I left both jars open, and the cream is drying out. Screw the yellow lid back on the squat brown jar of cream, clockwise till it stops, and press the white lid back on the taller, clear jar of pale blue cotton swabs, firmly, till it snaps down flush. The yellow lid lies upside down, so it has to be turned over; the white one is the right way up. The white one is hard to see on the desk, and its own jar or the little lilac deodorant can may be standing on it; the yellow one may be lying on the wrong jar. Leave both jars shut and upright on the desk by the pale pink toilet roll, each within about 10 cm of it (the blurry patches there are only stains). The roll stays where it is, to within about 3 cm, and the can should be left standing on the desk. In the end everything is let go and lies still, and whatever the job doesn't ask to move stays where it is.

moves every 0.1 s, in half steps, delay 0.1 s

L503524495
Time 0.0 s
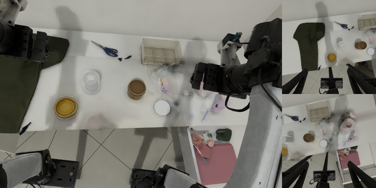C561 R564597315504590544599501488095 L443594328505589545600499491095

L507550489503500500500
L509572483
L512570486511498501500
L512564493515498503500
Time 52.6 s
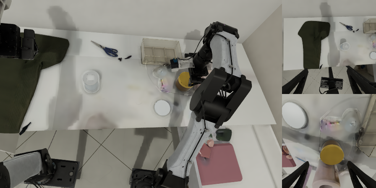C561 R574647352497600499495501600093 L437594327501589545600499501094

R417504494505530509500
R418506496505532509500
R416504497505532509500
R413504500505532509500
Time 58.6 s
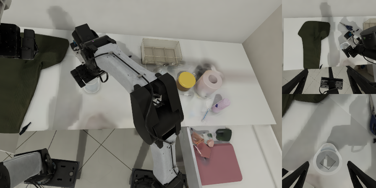C561 R472653344479595522574501568093 L437594327501589545600499501094

R492544503
R494544502
R494530505
R492520506
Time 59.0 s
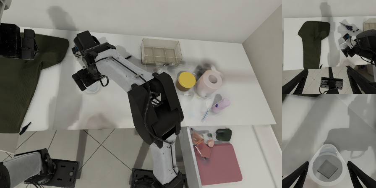C561 R473659344479595523574501568093 L437594327501589545600499501094

R492510506
R494508505
R496510501500500500495
R497510500498500501495
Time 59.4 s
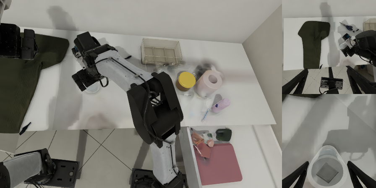C561 R472659345478595524574500568092 L437594327501589545600499501094

R497510500
R499508498
R500504500
hold
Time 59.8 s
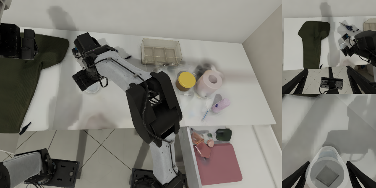C561 R472660345478595524574500567089 L437594327501589545600499501094

R500500500500500500460
R500500500500500500460
R500500500500500500460
R500500500500500500460
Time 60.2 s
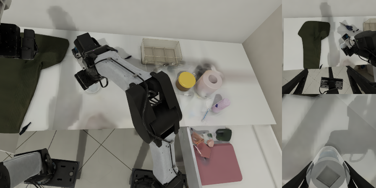C561 R472660345478595524574501567072 L437594327501589545600499501094

R500500500500500500460
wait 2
R502474499
R502450499
R526438487500506500490
R547428476503514500490
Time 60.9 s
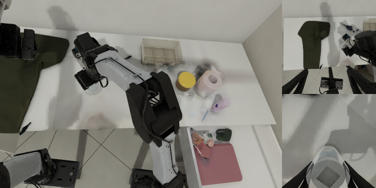C561 R472659344479595522574501567072 L437594327501589545600499501094

R555428472504516502490
R568432470505520503490
R578442477508522504490
R591458474507526502490
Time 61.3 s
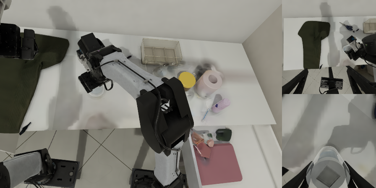C561 R481654337481596521578502562072 L437594327501589545600499501094

R566464487508520504490
R559460491511520504490
R562460492512520506490
R580462483511524504490
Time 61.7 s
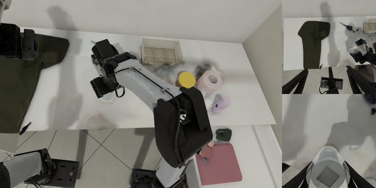C561 R491654332484596522584502554072 L437594327501589545600499501094

R562460492512520503490
R562460495514520504490
R567466491512520503490
R584470480510524503490
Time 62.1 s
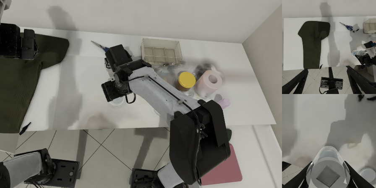C561 R502653328486596524589501546072 L437594327501589545600499501094

R567466491510520503490
R563466493510518503490
R569470491510520503490
R586476480508522501490
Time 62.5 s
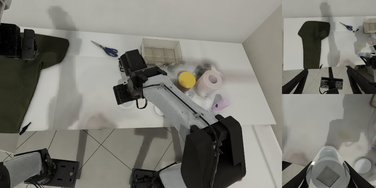C561 R511651326488596527593501537072 L437594327501589545600499501094

R568474490508518501490
R563472493508516501490
R570476496508516501490
R587480488506518501490
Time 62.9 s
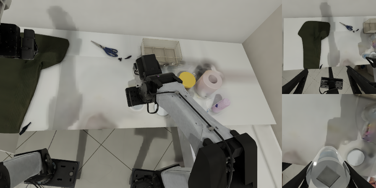C561 R524651324492595529597501524072 L437594327501589545600499501094

R567478491506512501490
R563476493507510499490
R566480494506510501490
R585480492506514501490
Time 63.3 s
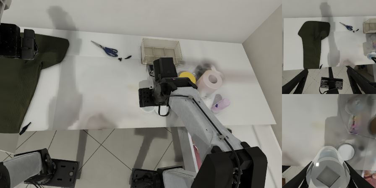C561 R536650323496595530599500514072 L437594327501589545600499501094

R565480495506510501490
R559480497506508501490
R561480500506508501490
R580480501504514502490
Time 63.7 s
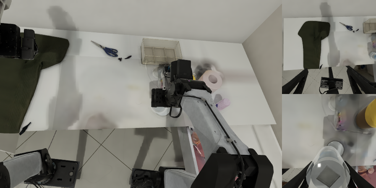C561 R548650323499595531600500504072 L437594327501589545600499501094

R561480503504510499490
R559478510504508499490
R563476519506508501490
R584476526506514501490
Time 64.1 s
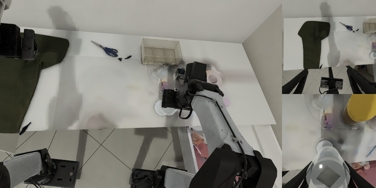C561 R559650323501596530600500494072 L437594327501589545600499501094

R563476522507508499490
R559476523507506499490
R564474526507508499490
R583474531507514499490
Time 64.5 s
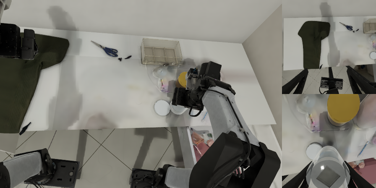C561 R568650325504596529599500486072 L437594327501589545600499501094

R564474523507510499490
R563476522507510499490
R567474524507510499490
R565474528507510499490
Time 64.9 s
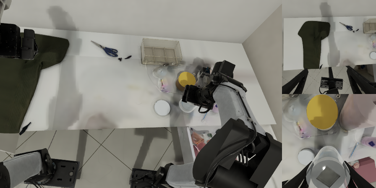C561 R581650328506596529597501476072 L437594327501589545600499501094

R571478526506512498490
R567480524506512498490
R561496523506510498490
R552508518506510498490
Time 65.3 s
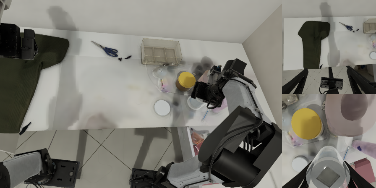C561 R591650331509595528595501468072 L437594327501589545600499501094

R535508516506504498490
R522508516508502497490
R517506515508500497490
R514508512508500497490
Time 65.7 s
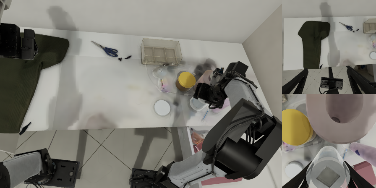C561 R594654333510595528594501466072 L437594327501589545600499501094

R509514505
R508514504
R508510504
R509504505
